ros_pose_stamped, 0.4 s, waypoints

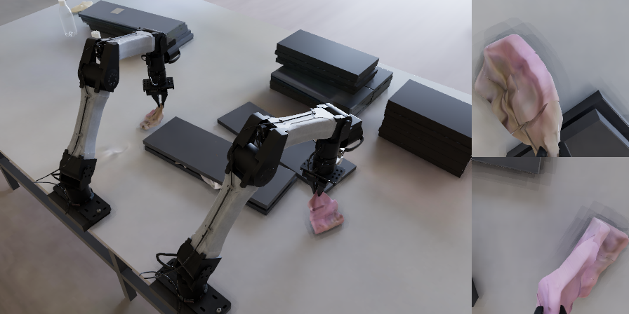R 413 -314 97, -3 1 -100, 8 -100 -1, 10. L 413 330 94, -4 -1 -100, 78 -63 -2, 9. Camera -326 -648 937, 56 48 -67, 65 -76 0
right_pose: {position: {x: 0.4127, y: -0.3139, z: 0.0972}, orientation: {x: -0.999, y: -0.039, z: 0.014, w: 0.004}}
right_gripper: {position: 0.0103}
left_pose: {position: {x: 0.4131, y: 0.3298, z: 0.0938}, orientation: {x: -0.902, y: -0.431, z: 0.019, w: 0.003}}
left_gripper: {position: 0.0086}

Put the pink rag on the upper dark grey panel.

right_pose: {position: {x: 0.4049, y: -0.2556, z: 0.1377}, orientation: {x: -1.000, y: -0.025, z: 0.005, w: 0.000}}
right_gripper: {position: 0.0000}
left_pose: {position: {x: 0.3921, y: 0.2966, z: 0.1383}, orientation: {x: -0.954, y: -0.300, z: 0.009, w: 0.003}}
left_gripper: {position: 0.0000}
